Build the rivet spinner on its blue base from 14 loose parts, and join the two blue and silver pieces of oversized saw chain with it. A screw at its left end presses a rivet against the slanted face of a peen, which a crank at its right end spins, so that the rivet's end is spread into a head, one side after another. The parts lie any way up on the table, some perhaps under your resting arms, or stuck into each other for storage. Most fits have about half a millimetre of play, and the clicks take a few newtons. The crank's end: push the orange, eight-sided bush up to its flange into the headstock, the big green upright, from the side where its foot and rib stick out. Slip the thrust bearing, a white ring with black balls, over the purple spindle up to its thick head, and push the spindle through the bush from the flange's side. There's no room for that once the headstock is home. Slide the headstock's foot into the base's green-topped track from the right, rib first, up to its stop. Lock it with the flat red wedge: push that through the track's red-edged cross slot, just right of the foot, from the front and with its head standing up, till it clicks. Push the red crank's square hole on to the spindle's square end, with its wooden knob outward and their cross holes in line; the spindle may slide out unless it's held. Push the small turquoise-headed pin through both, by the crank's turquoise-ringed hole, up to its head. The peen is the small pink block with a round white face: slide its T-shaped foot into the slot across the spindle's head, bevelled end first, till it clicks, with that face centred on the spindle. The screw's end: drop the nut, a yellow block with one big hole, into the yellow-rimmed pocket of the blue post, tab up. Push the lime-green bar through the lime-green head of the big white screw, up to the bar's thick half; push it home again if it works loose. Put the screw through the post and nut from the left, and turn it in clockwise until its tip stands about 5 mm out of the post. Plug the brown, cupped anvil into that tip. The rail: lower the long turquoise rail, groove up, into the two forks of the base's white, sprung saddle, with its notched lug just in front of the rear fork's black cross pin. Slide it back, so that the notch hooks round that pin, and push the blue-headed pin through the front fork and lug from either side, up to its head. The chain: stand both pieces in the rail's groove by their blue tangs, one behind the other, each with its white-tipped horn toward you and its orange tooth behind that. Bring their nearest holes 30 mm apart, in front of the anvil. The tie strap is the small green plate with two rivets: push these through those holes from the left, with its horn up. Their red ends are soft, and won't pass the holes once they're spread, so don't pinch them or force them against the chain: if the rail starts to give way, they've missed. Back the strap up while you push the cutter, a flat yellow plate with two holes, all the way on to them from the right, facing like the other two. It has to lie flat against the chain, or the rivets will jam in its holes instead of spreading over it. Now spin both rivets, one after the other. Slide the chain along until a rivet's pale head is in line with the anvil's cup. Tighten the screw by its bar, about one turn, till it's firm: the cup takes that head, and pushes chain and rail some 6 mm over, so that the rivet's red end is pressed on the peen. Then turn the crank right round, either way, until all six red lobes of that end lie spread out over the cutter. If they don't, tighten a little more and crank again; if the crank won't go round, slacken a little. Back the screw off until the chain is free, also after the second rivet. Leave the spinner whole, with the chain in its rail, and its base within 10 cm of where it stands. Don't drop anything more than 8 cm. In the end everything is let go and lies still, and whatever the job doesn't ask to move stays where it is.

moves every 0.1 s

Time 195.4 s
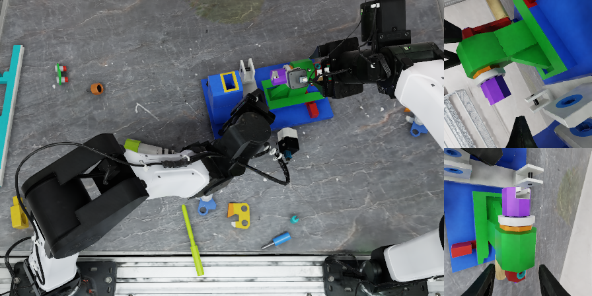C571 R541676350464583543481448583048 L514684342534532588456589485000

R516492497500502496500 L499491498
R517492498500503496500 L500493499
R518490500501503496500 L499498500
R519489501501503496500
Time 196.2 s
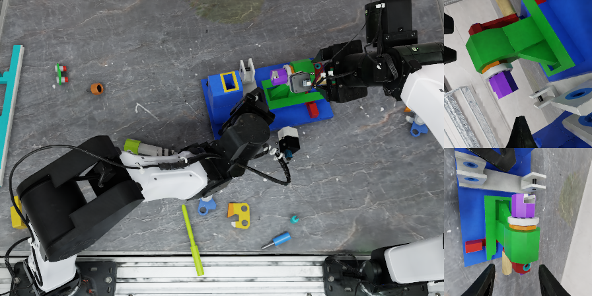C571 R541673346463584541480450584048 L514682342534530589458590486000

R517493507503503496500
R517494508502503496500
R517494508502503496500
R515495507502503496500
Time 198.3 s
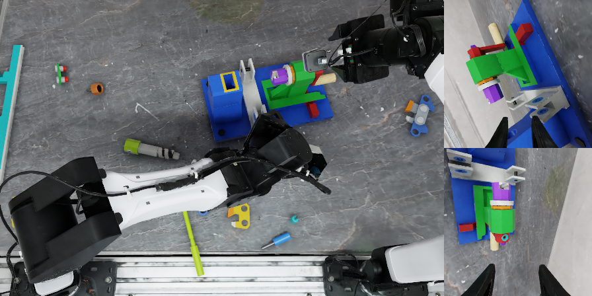C571 R546659348468584544481448583048 L520682325526556578470582451027

R500503498 L498504464476487496500
R500502498 L498506462475488496500
R499502499 L498509461474488496500
L498513460473488497500
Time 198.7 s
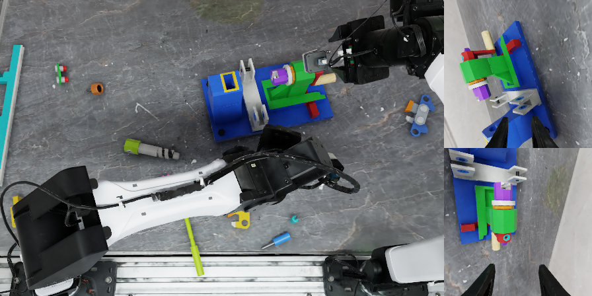C571 R546659348468584544481449584048 L523679315524570567483571432027

L498515459473488498500
L499518459473488499500
L498522458472489500500
L498523458472489500500
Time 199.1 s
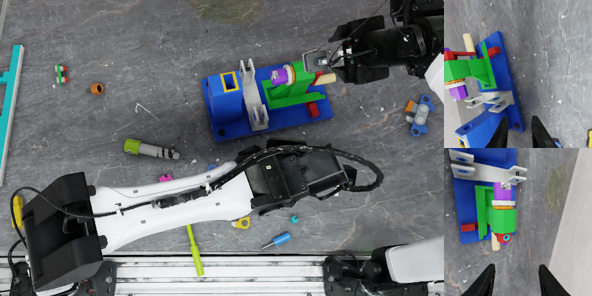C571 R546659348468584544481449584048 L525679304524582551495554416027

L499521457472489500500
L501520457473489500500
L502521457473490499500
L501524459474490500500
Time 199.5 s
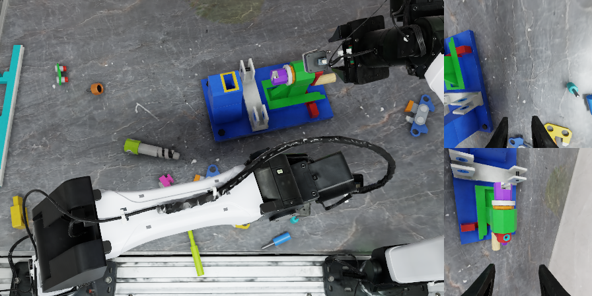C571 R546659348468584544481449584048 L527681293524591533506532406027

L501525463476491500500
L502523468480492500500
L501518477486495501500
L500517480488496502500
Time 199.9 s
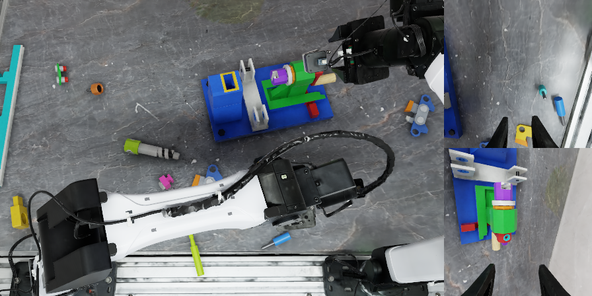C571 R546659348468584544481449584048 L528683285526595519514516402027

L499518482489497502500
L499519483490497503500
L498520484491498503500
L498521485491499503500
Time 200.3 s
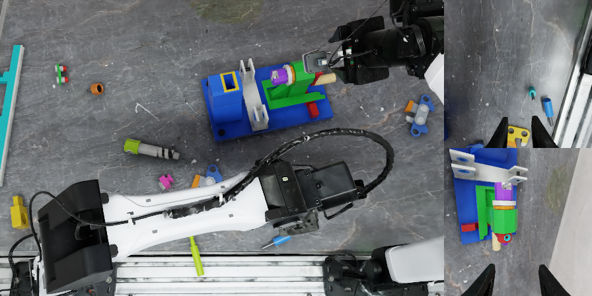C571 R546659348468584543481449584048 L529684282527595513518509402027

L498522486491499503500
L498521486492498503500
L498520488493499503500
L497519490495500504500
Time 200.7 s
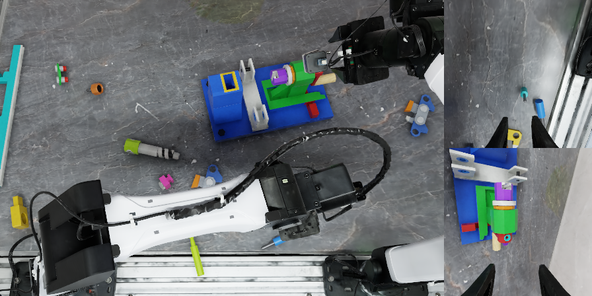C571 R546659348468584543481449584048 L530685280528596509520503402027

L497518492496500504500
L496517494497501504500
L496517495497501504500
L496517495498501505500
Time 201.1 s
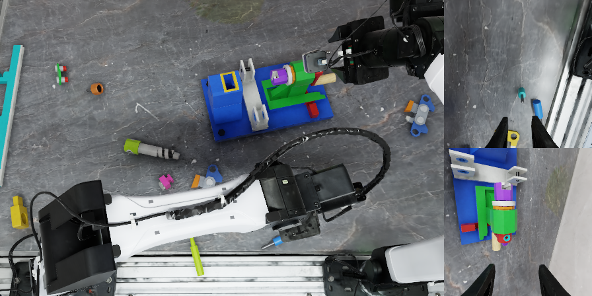C571 R546659348468584543481449584048 L530686279528596508521502402027

L496517495498501505500
L496515496498501504500
L496509497498501503500
L498503499
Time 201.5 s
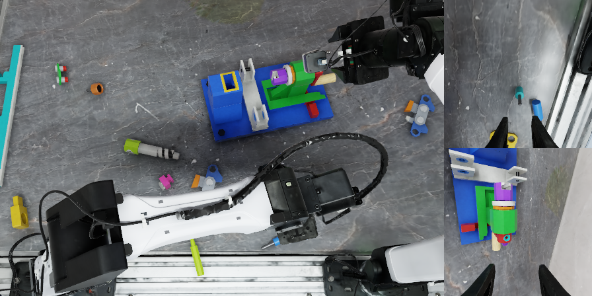C571 R546659348468584543481449584048 L529690278525597506520501402027

L499499500
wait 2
L501507501501498501500
L504514501501496501500
L505518502501494500500
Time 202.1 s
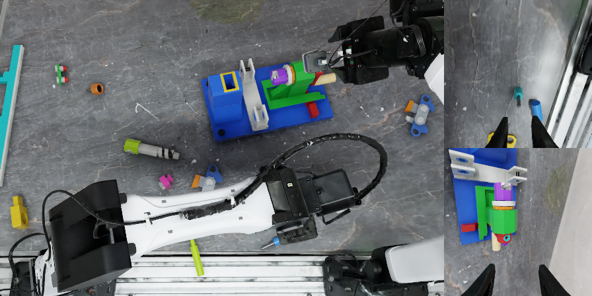C571 R546659348468584543481449584048 L529692278524597505521500402027

L506516501501495500500
L506513502502496499500
L506509503502497498500
L506509503502498498500
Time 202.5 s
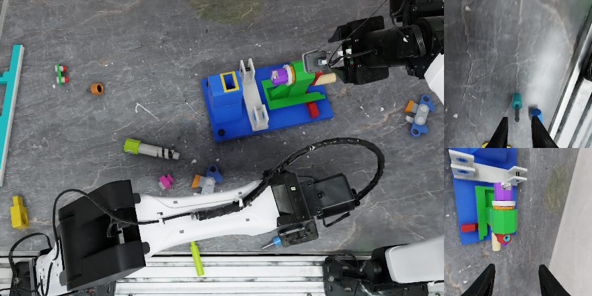C571 R546659348468584543481449584048 L530696277523597505524499403027

L505510503
L505510503
L504510503
L504509503
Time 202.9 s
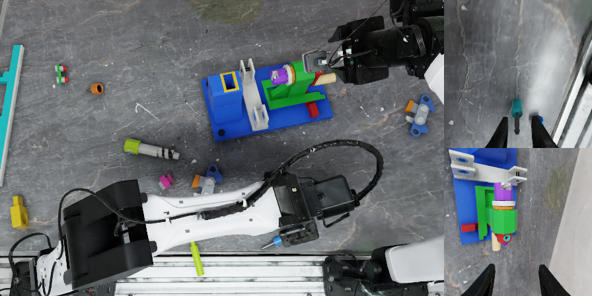C571 R546659348468584543481449584048 L531699278524597505524499403027

L503506503502499499486
L502504503502499499486
L501502502502499499492
L501502502
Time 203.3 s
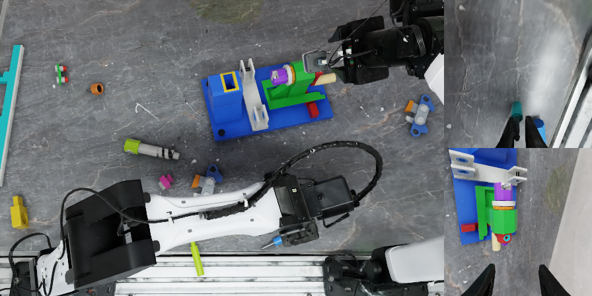C571 R546659348468584543481449584048 L531700278524597505524499403013

L501501502
L501501502
L501500502502499500494
L501500502501499500494
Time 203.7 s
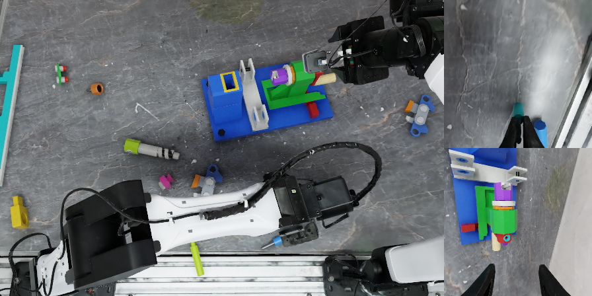C571 R546659348468584543481449584048 L531700278524597506524500403007

hold
hold
hold
hold
L501499500500500500496
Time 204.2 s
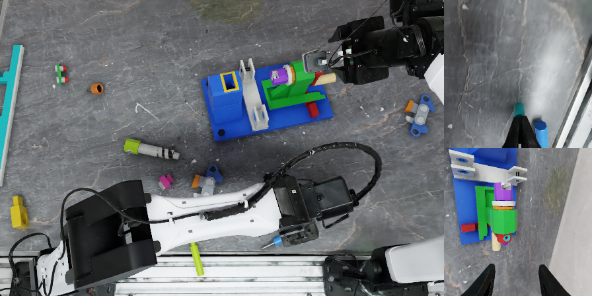C571 R546659348468584543481449584048 L531700278524597507525501403004

hold
hold
hold
hold
hold
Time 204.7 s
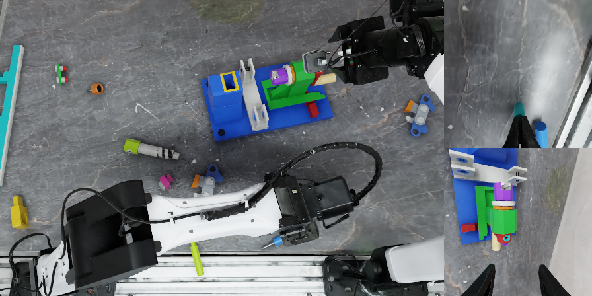C571 R546659348468584543481449584048 L532700278524597507525501403004

hold
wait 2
R498500499499502507495 L498485502
R496499498498504514495 L497470504499499499497
R497499498498504514495 L498470504
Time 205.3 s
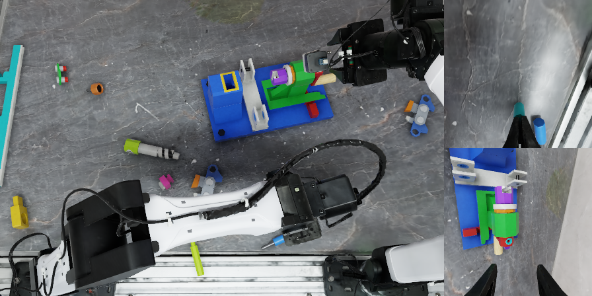C571 R546661347463583542486450586044 L532697279524597507525501403004

R495494499498505517500 L495475506495496493497
R492490500499505521500 L493479507490493488497
R491489499499506525500 L491481511486489483497
R490488498499506526500 L495479514485488478497
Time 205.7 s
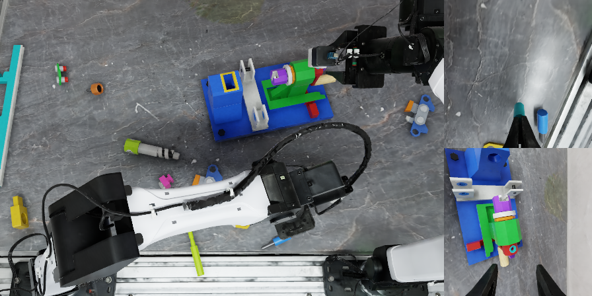C571 R545663347451577541501454589043 L528696281528596501532492406004

R489484498500506527500 L500479514485488475497
R488479498501506527500 L504479512485489474497
R488478499501507528500 L507477511484489473497
R489478500501507528500 L508476512484489472497
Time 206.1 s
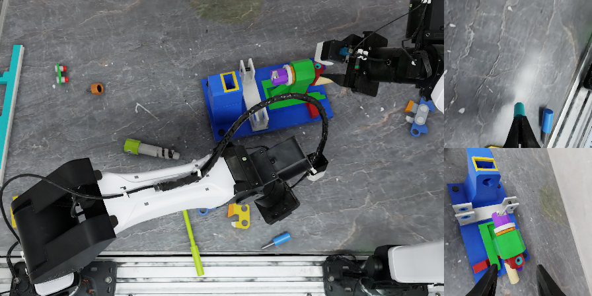C571 R542664345437565542520461590043 L525696286545589493543472414004

R489478500501507528500 L508473512485489472497
R490477501501506528500 L508471512485489471497
R491476501502506527500 L508460518488493470497
R492475502502506525500 L507451524490496470497
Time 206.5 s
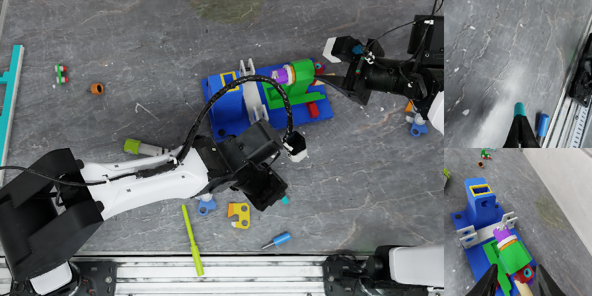C571 R540664344426550545536473589043 L524694291562577487546451426004

R494475502503505520500 L507450524494498473497
R495474503504504518500 L505446523495500473497
R496474503505504517500 L503446519495501474497
R497477502504504516500 L502449516495502476497
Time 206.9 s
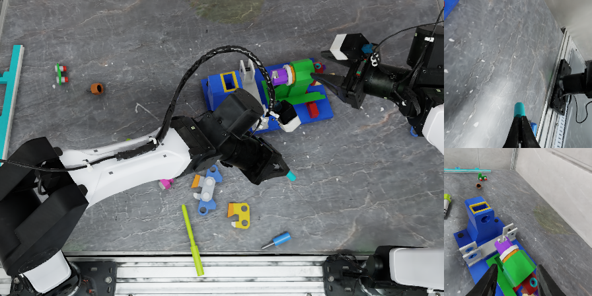C571 R538663344421538549545482587043 L525683301577563486539437433004

R498478501504504515500 L499447520496502476497
R499477502504504515500 L499444520496502475497
R499477502505504513500 L499444519497502475497
R499476502505504513500 L500440521497502474497
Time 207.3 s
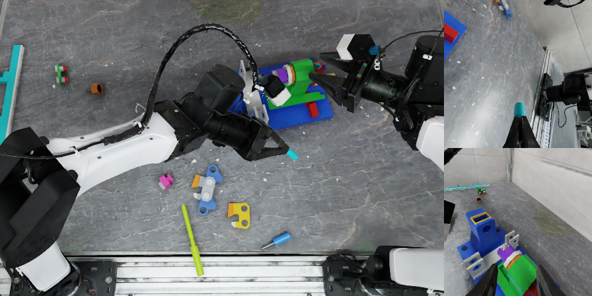C571 R537662344419528551551491585043 L524675309586548485530426439004

R499476502505504513500 L500437522498502473497
R499477501505503512500 L499439520498502475497
R498477500503503513500 L499439522499502474497
R497477498501503514500 L498439523499502474497
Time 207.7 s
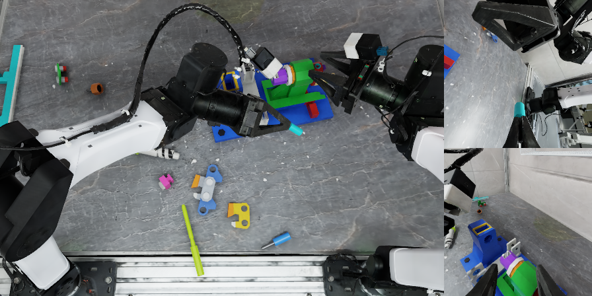C571 R537660344418519554555499583043 L524663317594529486517418445004

R497479498501503513500 L498448519500503478497
R497477495498503515500 L497451521499502478497
R497473492495503517500 L496451521498502478497
R496471489492503520500 L495449524498502477497
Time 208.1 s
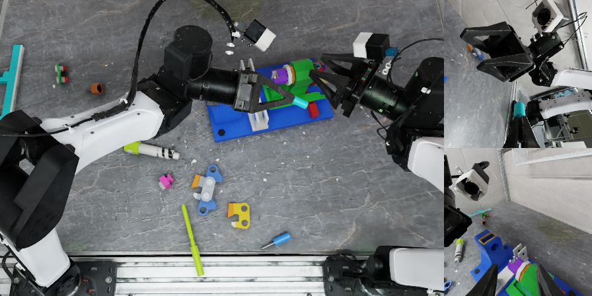C571 R537659342418512556557515581043 L524652325598511487503413451004

R495467487491503521500 L493446525499501477497
R495465486491503522500 L492443525500501476497
R496465487491504522500 L490442523500500476497
R498471492495504516500 L491454514502501481497
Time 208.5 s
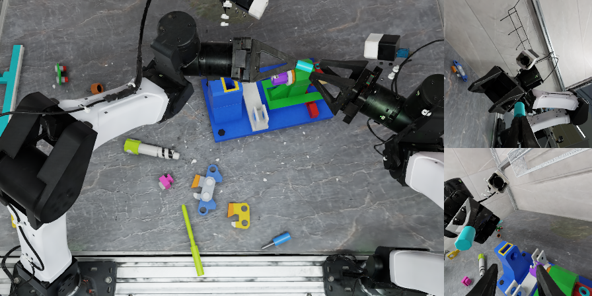C571 R535653337417503556553538576043 L524641335599491489488411456004

R499471492495504516500 L491467504503501487497
R500471492493505518500 L492477497504502492497
R499470488491506521500 L494484496505502494497
R499468487491506522500 L494488497505501496497
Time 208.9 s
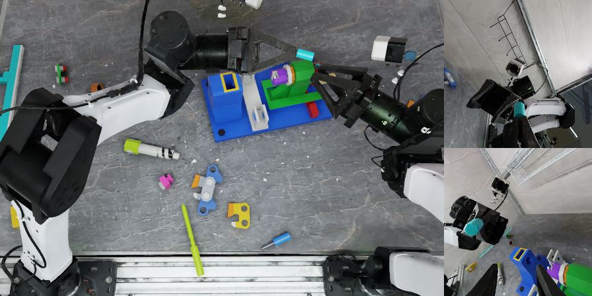C571 R534649333418497558546556569043 L523636335598485488481412457004

R499467488490506522500 L495490498505501497497
R501467489490506523500 L495493499505500498497
R501470490490507522500 L496495499504500498497
R502474492491507520500 L498496500
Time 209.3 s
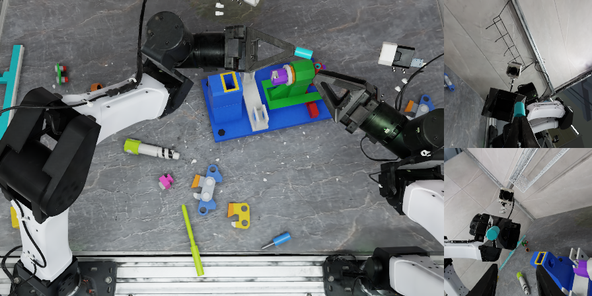C571 R532643328421489561535573559043 L522634335598483487479414455004

R503476494493506517500 L499498499
R505481498496506512500
R505484499496506511500
R503486498496505510500
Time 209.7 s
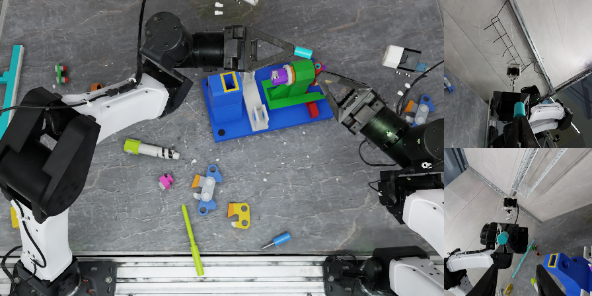C571 R532640327424485563527581552043 L521633335598482487478414454004

R502485496496505511500
R503485495496505511500
R504486497496505510500
R504488499498505507500
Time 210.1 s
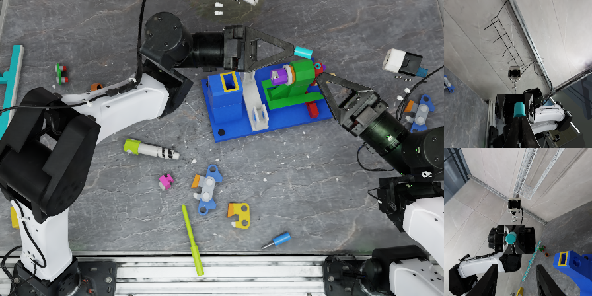C571 R532638325426482565520586547043 L521633335598482487478414453004

R504491501500505504500
R504493502501505503500
R504492501502504502500
R503492501503504502500
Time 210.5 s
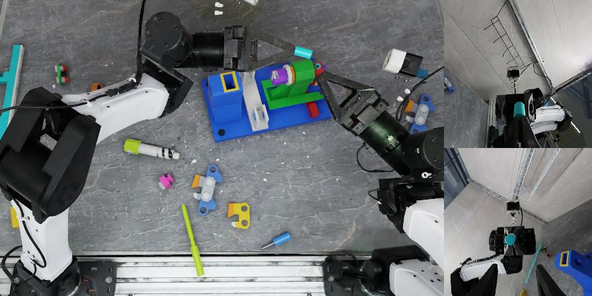C571 R532638325427482567519587545043 L521633335598482487478414453004

R503491500503504501500
R503492500503503501500
R502493500503502500500
R501497501
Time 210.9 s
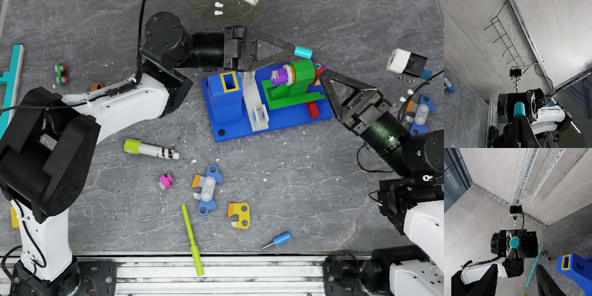C571 R532636325429480568519587545043 L521633335598482487478414453004

hold
hold
hold
R494496505
R490494510502501499500
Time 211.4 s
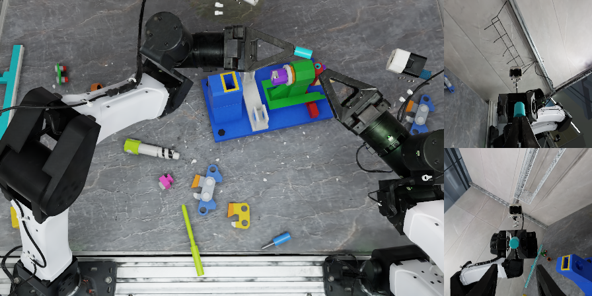C571 R532636325429481568520587545043 L521634335598482487478414453004

R488491513
R492489512502502499500
R495489511502502499500
R495493511
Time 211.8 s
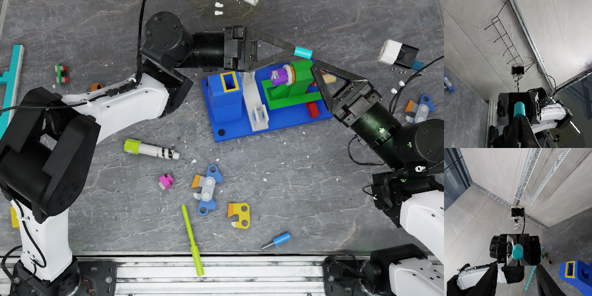C571 R529634328430480568521586547043 L521634335598482487478414453004

R494496511
R493497511
R494496509
R495495508
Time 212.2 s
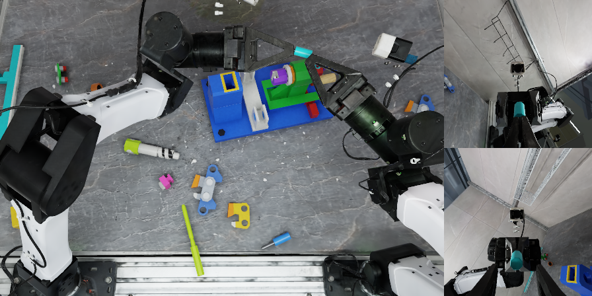C571 R527634330430480568521586546043 L521634335598482487478414453004

R496496508
R497497507500501500478
R498497505500501500478
R499497503501500500488
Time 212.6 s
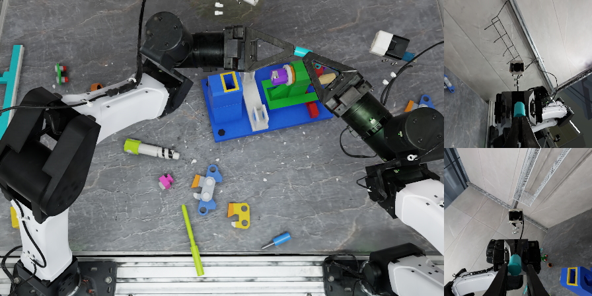C571 R526634331430481569521586546021 L521634335598482487478414453004

R499496503
R499496503
R499496502
R499495501501500500490
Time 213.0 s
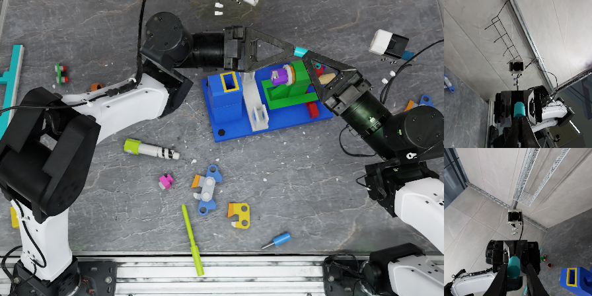C571 R526634332430481569522586546019 L521634335598482487478414453004

R500496500501500500490
R500497500501500500494
hold
hold
hold
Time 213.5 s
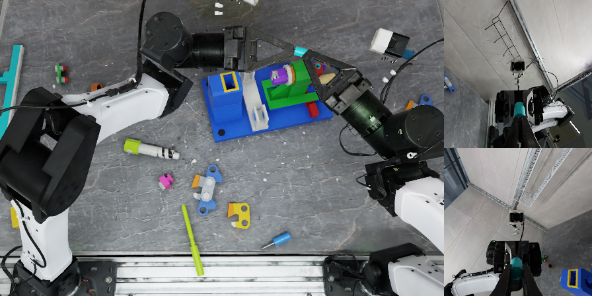C571 R526633332430481569522586546013 L521634335598482487478414454004

R500498500501500500488
R500498500500500500488
R500498500500500500489
R500499500500500500489
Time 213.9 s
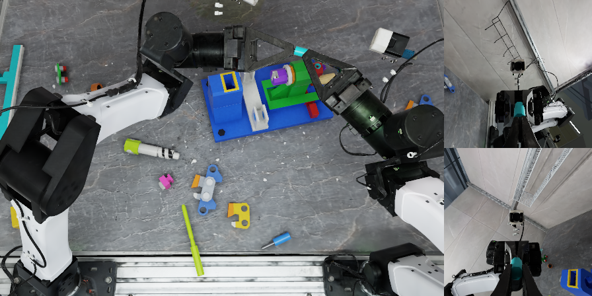C571 R526633332430481569522586546012 L521634335598482487478414454004

R500499500501500500489
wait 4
L500499500500500500514
L500499500500500500514
L500499500500500500511
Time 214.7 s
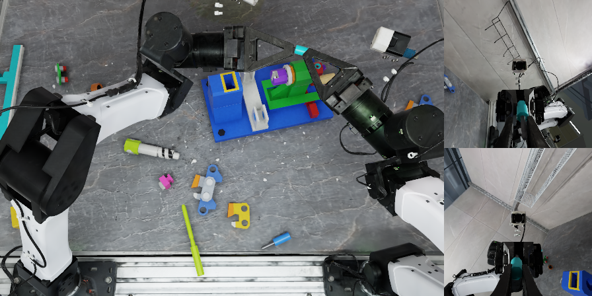C571 R526632332430479569522585548012 L521634335598482487478414453016

R500502500
R500504501
R500505501
R500504501
R500504500
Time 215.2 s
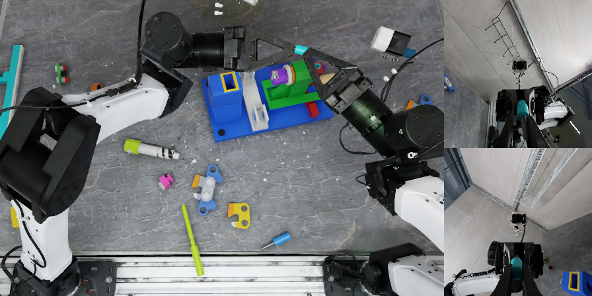C571 R526632332430479569522585548012 L521634335598482487479414454017

R500503500 L490501501
R500503500 L480503502
R500503500 L470505503
L464502504
R503503502498500494490 L473498502
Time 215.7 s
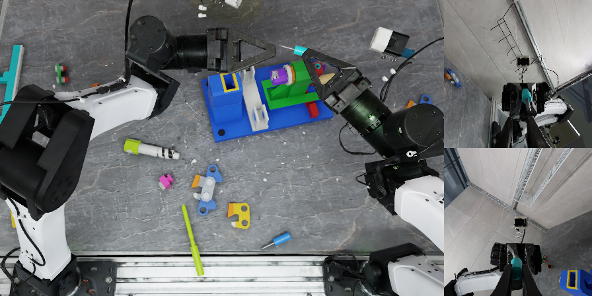C571 R526633333430481569522586546012 L514638338598484490481413455017

R505508506496500487490 L485493497
R507511508494500481490 L495489492503503498500
R508513509493500478490 L499489491503503499500
R507520509491499476490 L499490492502502499500
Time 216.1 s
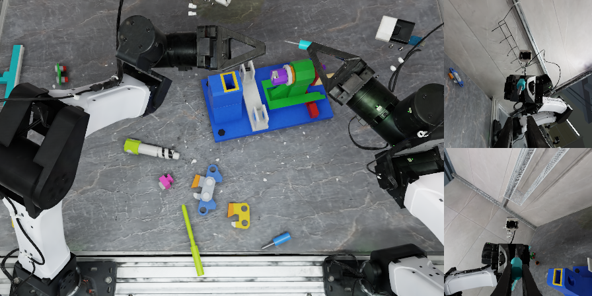C571 R528633336430493571536583543012 L511637338598483489480413455017

R506527509489498475490 L499491494
R507530508488498474490 L500495496
R508531508487499473490 L501500498
R509534508487499472490 L501503500
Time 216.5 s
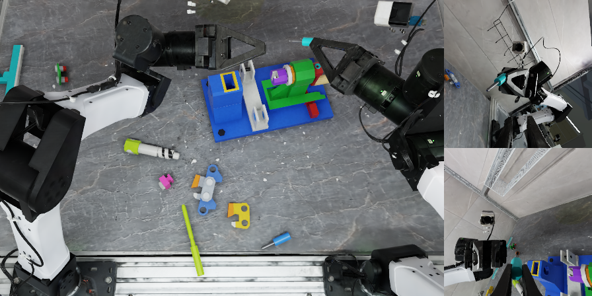C571 R530636340430515570554575538012 L511635337598482488479414453017

R510536508486499472490 L501503501
R513537508486500471490 L500502501
R514536508486501471490 L500502501
R516534508487501470490 L500502501
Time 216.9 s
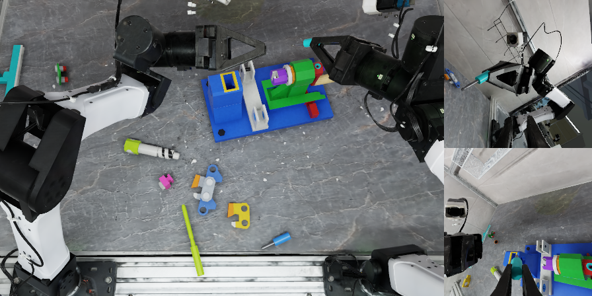C571 R532643344437539567572562531012 L511635337598482488479414454017

R516533507487501470490 L500502501
R517533506487501470490
R515532504487500471490
R514531503487500471490
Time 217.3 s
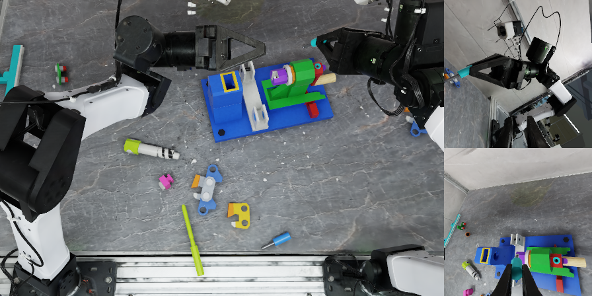C571 R537649349452560564587543525012 L511635337598482488479414454017

R515529503487500471490
R515528503487500470490
R516527503487500470490
R516527501488500472490
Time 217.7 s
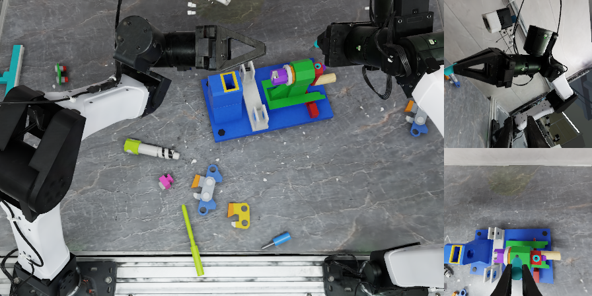C571 R539654353469576557595521523012 L511635337598482488479414454017

R515527499489501476490
R513523497490501481490
R510519496493501487490
R507515495495500492490
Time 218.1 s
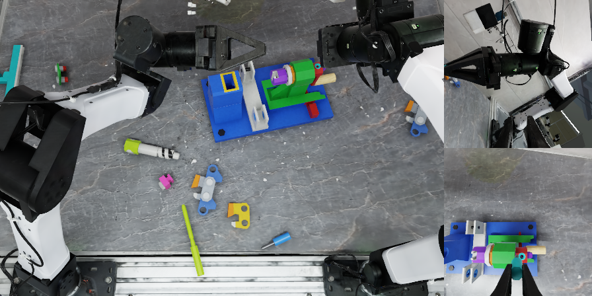C571 R542660354483584552598507521012 L511635337598482488479414454017

R504514495496500495490
R502517495496500496490
R501519495496500497490
R501521495496499497490
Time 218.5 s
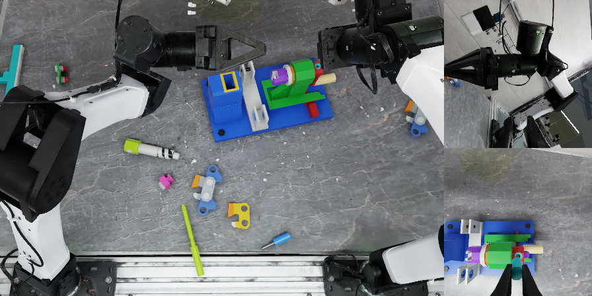C571 R543661353485584552598505520012 L511635337598483488479414454017

R500517496497499498490
R500513496497499498490
R500511497497500498490
R500510496497500498490
